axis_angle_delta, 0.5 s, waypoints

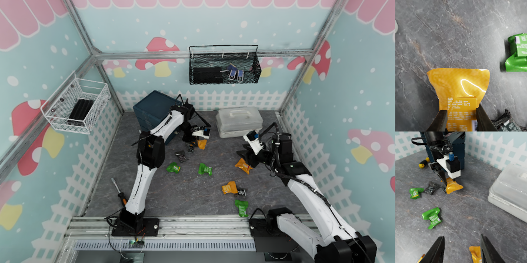R 278 -173 214, 61 62 -49, 71 -71 -1, 44. L 414 36 77, -13 -43 -90, -97 25 2, 30. Camera -136 30 859, 63 0 -78, 0 -100 0

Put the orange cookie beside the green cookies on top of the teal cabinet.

right position: 0.0 0.0 0.0; rotation: -0.33 0.49 -0.81 0.1; gripper: 4.4
left position: 2.6 8.7 12.8; rotation: -0.13 -0.03 0.99 38.8; gripper: 0.0
